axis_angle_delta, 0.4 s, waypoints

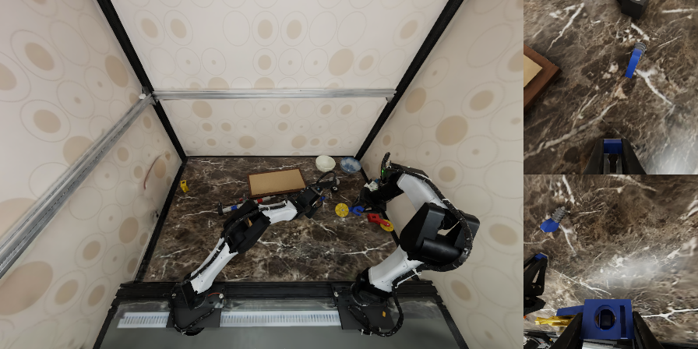R 306 -369 127, 7 30 -95, -44 -85 -30, 40. L 371 -183 27, 48 -48 -74, -73 -69 -2, 17. Camera -55 64 799, 63 -1 -77, -1 -100 0

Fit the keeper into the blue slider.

right position: 0.0 0.0 0.0; rotation: 0.93 -0.37 -0.08 0.1; gripper: 0.0
left position: -0.1 0.2 3.3; rotation: -0.85 -0.47 0.22 0.6; gripper: 0.0
